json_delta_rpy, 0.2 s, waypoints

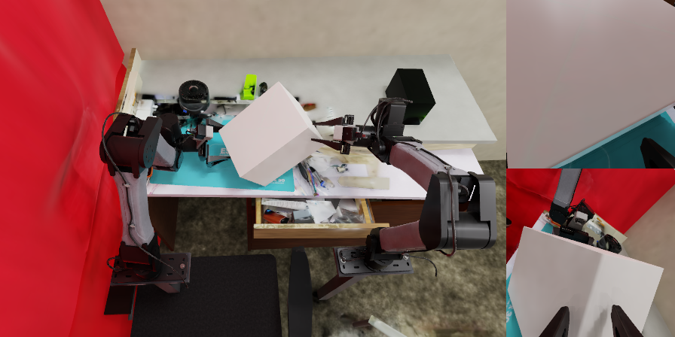R 295 -152 211, 24 96 -12, 79 -11 61, 38. L 352 93 89, -1 -100 -4, -96 2 -26, 92. Camera -191 45 861, 50 -3 -86, -4 -100 1

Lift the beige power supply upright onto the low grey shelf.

{"right": {"position": {"x": 0.0, "y": 0.1, "z": -1.5}, "rotation": {"roll": 0.1, "pitch": -0.1, "yaw": -0.1}, "grip": 0.40}, "left": {"position": {"x": 5.7, "y": -2.5, "z": 10.4}, "rotation": {"roll": -0.1, "pitch": -1.6, "yaw": 0.5}, "grip": 0.99}}
